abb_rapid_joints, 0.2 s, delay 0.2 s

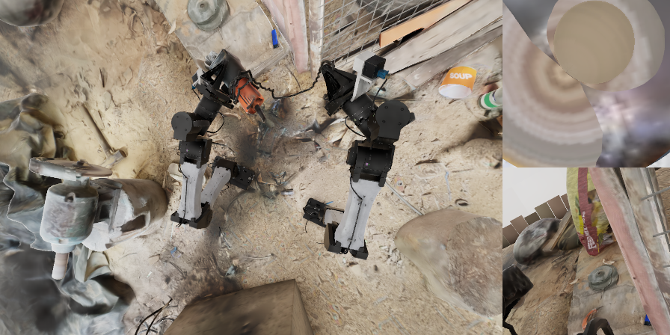R joints 14 89 107 -23 -47 21, 377 -12 521, 48 87 -5, 78 -46 -43, 4. L joints 10 51 65 -5 23 -118, 313 220 489, 96 -23 14, -3 42 91, 54. Camera 167 -50 1118, -11 18 -98, 39 -90 -21
T_ROB_R: MoveAbsJ [13.6,88.8,107.0,-23.1,-47.3,21.3], vmax, fine, tool0;
T_ROB_R: g_MoveTo 3.5;
T_ROB_L: MoveAbsJ [9.9,51.4,65.3,-5.4,23.5,-117.5], vmax, fine, tool0;
T_ROB_L: g_MoveTo 54.0;

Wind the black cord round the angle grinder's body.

T_ROB_R: MoveAbsJ [13.6,89.3,107.1,-23.1,-47.3,21.3], vmax, fine, tool0;
T_ROB_R: g_MoveTo 0.0;
T_ROB_L: MoveAbsJ [10.1,51.4,65.7,1.7,23.6,-117.1], vmax, fine, tool0;
T_ROB_L: g_MoveTo 13.5;
